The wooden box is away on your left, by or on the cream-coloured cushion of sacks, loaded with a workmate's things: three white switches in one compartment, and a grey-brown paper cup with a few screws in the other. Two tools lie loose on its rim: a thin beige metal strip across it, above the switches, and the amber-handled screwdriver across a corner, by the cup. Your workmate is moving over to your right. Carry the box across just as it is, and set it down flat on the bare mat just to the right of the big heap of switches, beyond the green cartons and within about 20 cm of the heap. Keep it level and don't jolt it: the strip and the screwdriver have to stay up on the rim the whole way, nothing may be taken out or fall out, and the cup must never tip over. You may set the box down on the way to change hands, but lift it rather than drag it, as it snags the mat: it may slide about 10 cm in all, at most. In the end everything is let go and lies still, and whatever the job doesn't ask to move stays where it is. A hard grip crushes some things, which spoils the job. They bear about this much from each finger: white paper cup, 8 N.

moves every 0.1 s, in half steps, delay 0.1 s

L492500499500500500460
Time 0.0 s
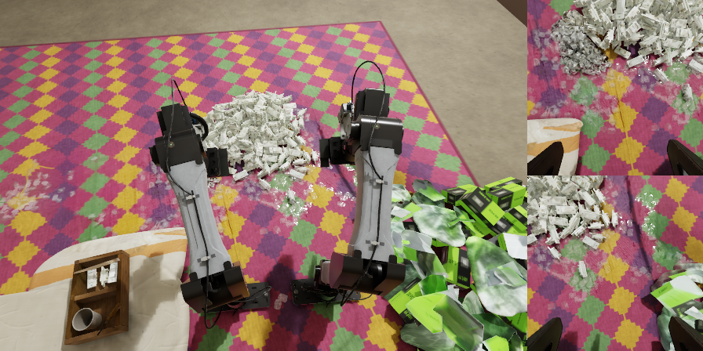C557 R548647360499589546600498505092 L460648352499587550599495510092

L482500497500500500460
L464502493500496500461
L453502491500494500479
L441504486500486500490
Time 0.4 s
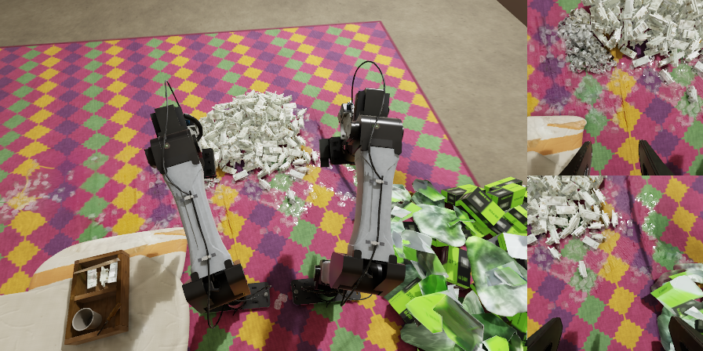C557 R548647360499589546600498505092 L454648350496587549599496516033

L433504481500478498500
L427504477502468498500
L426506473502464498500
L426510469500460498500
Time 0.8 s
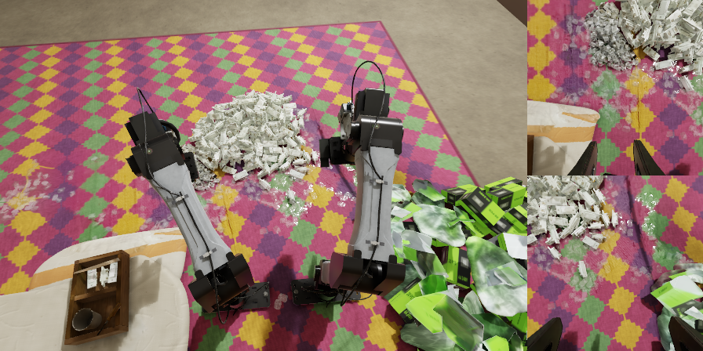C557 R548647360499589546600498505092 L443648347488587548595496531033

L424514463500454498500
L425516457498452500500
L425516451498450500500
L428516447498450500500
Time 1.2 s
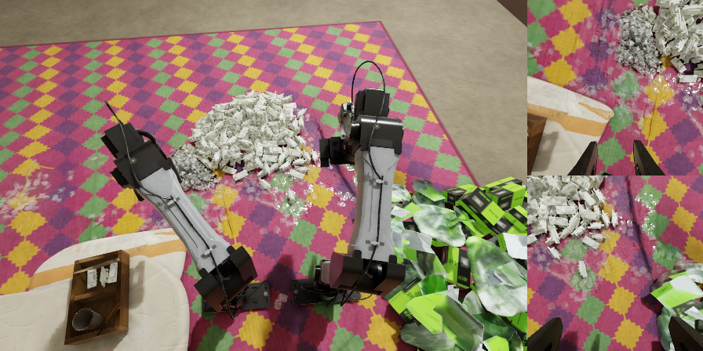C557 R548647360499589546600498505092 L431650340477587544585496553033

L428518445498450500500
L432520441498450500500
L434522437498448500500
L439524434498448500500
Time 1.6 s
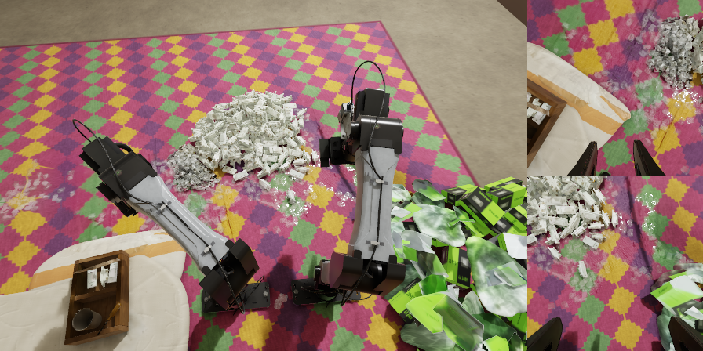C557 R548647360499589546600498505092 L419653331466587536567496574033

L441524432500448500500
L443526430500448500500
L447526428498448500500
L451528426498448500500
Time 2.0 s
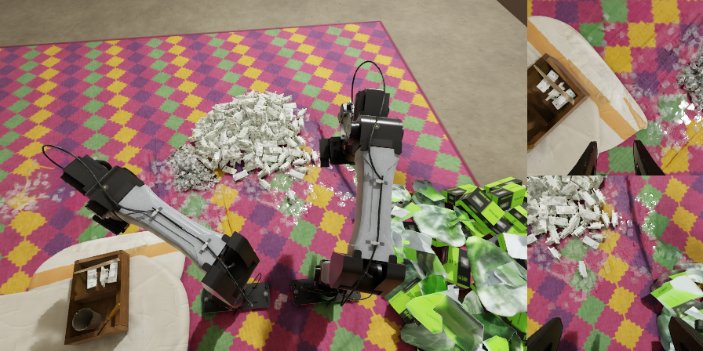C557 R548647360499589546600498505092 L409656321457587525545496589033

L451530424498448500500
L455536423498448498500
L457540423498448498500
L463544423498446498500
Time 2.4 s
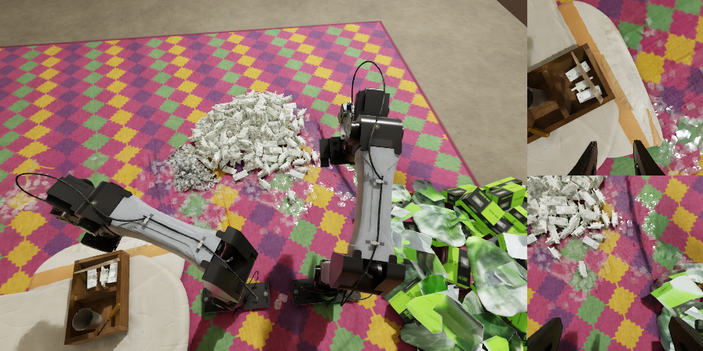C557 R548647360499589546600498505092 L401661309451587512519496598033

L467546422498446498500
L473548426498452498500
L479544434496458500500
L486538445496466498500
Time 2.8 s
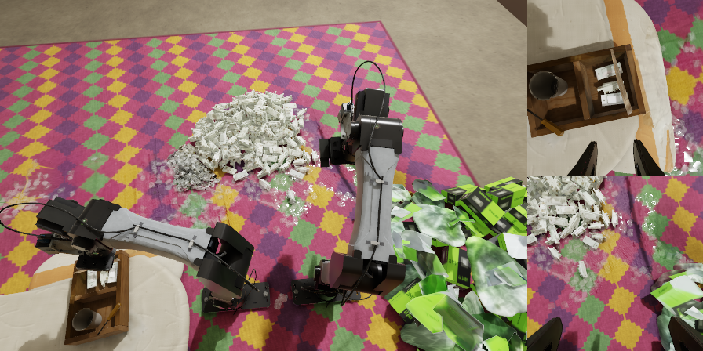C557 R548647360499589546600498505092 L396668297450587499492496600033

L493524463498476498500
L494522470498484500500
L496524474498490500500
L498524472498492500500
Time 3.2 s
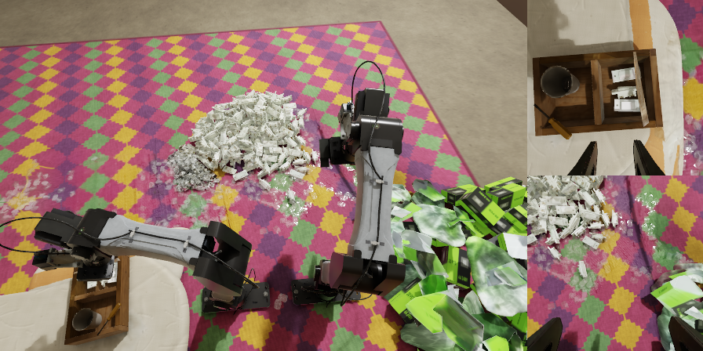C557 R548647360499589546600498505092 L394672292451587493481497598033

L500518474498494500500
L500514478
L499512480498496500500
L499510482
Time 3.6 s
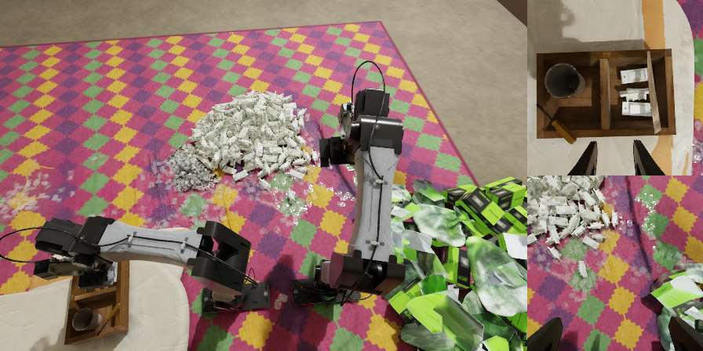C557 R548647360499589546600498505092 L394675289452587491477497597033

L499512482
L501508486
L503504490
L500500494
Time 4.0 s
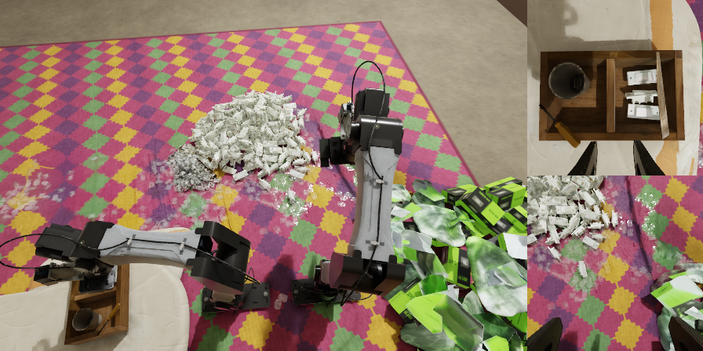C557 R548647360499589546600498505092 L394677287452587490475497597033

L500500496
L500500496
hold
hold
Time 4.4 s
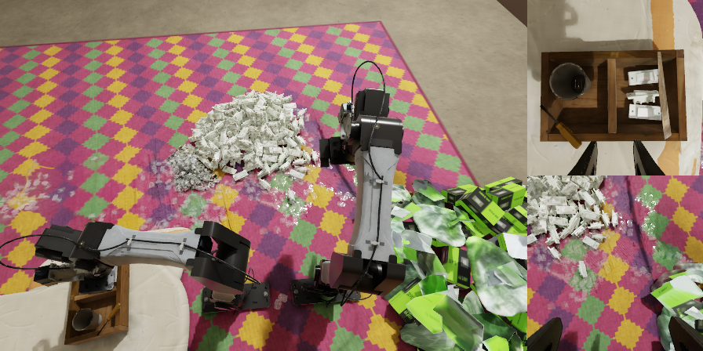C557 R548647360499589546600498505092 L393677286452587490476498597033

hold
hold
hold
hold
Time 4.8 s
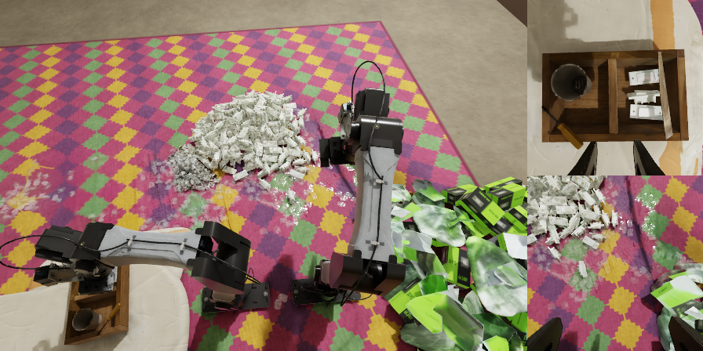C557 R548647360499589546600498505092 L394677286452587490476498597033

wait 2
L498508498500498500500
L496516496
L490532493500498496500
L485542491
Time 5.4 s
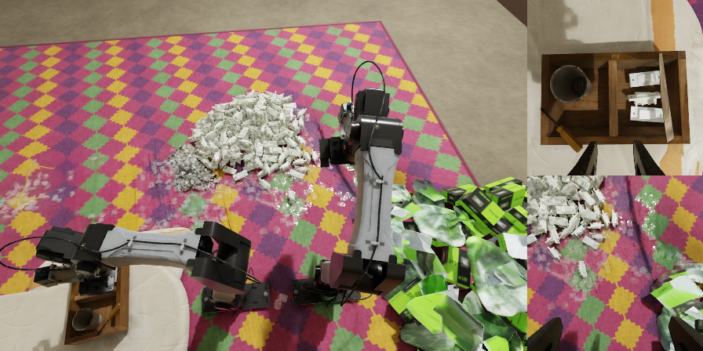C557 R548647360499589546600498505092 L393678285451586490476498597033

L475560490
L474574492499500492500
L482566495499500490500
L484554497499500492500
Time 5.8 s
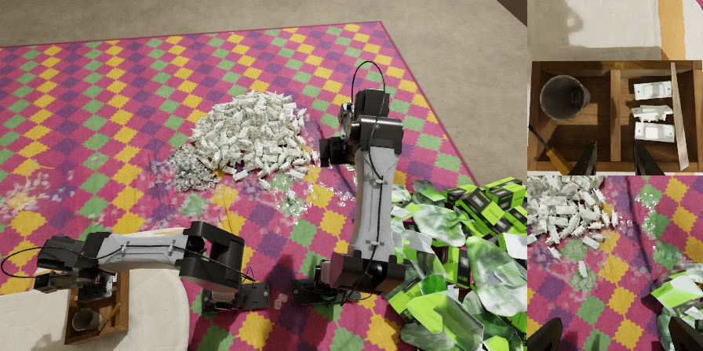C557 R548647360499589546600498505092 L389686284450586489475498597033

L482544497
L488538497
L492538497500500494500
L492534499
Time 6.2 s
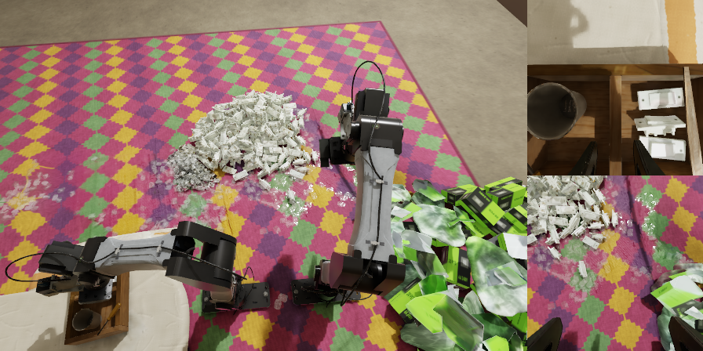C557 R548647360499589546600498505092 L386691283450586488474498597033

L492534499500502494500
L494534500501502492500
L496528500500502494500
L494528500
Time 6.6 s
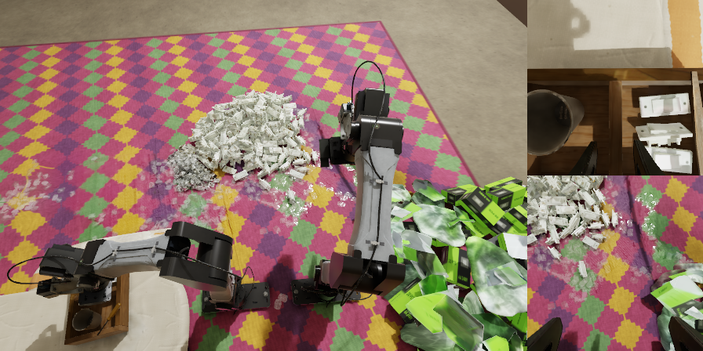C557 R548647360499589546600498505092 L384693283450586489474498597033

L492528499
L492530499
L496528502500500494500
L500522502
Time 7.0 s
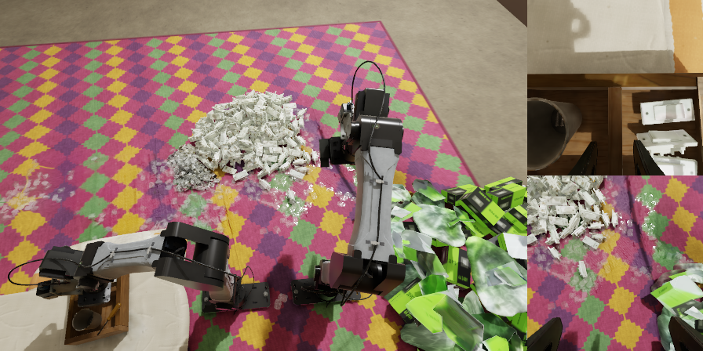C557 R548647360499589546600498505092 L383695282450586489475498597033

L502518502
L500516502
L500516502
L500516502
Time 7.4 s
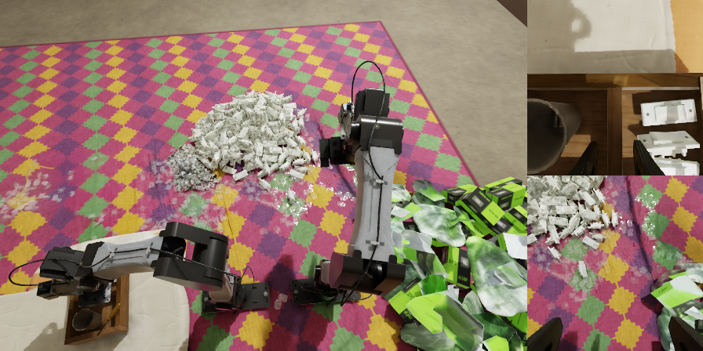C557 R548647360499589546600498505092 L383696282450586489475498597033

L500514502
L500508502
hold
hold
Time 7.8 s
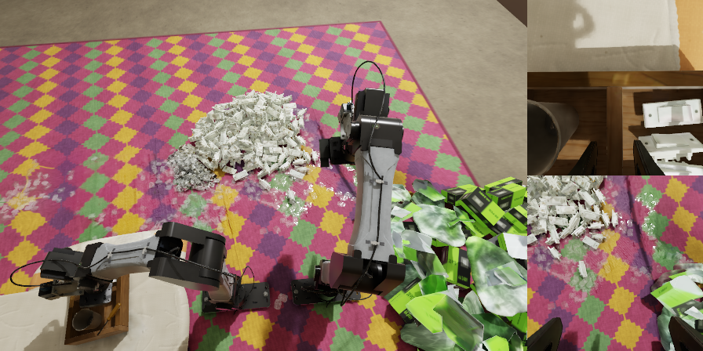C557 R548647360499589546600498505092 L383698282451587489475498597033

hold
L500500500500500500467
L500500500500500500467
L500500502500500500489
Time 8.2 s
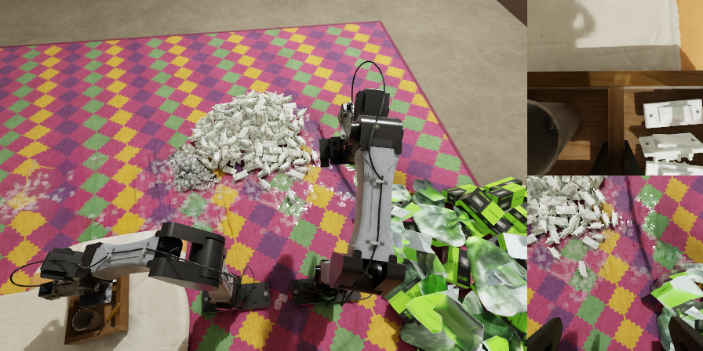C557 R548647360499589546600498505092 L383698282452587489475498597012

L500500502500500500489
L500500502500500500489
L494486502500500504490
L490470501500500506490
L490456501500500506490
L490442503499500508490
L494430504500500506490
L496420504499500508490
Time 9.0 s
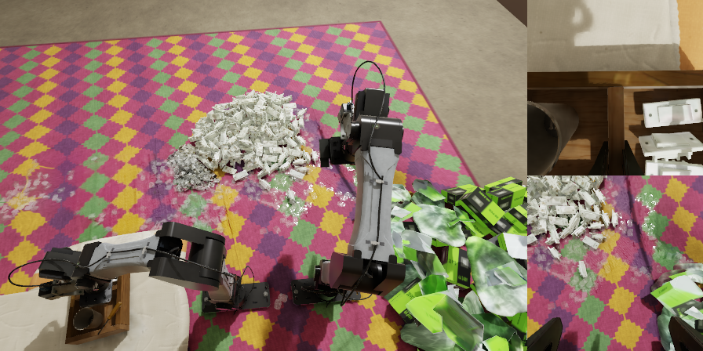C557 R548647360499589546600498505092 L384697282454588489474498597012

L492418503499500510490
L486416503499500516490
L478418504499500520490
L472422504498500524490
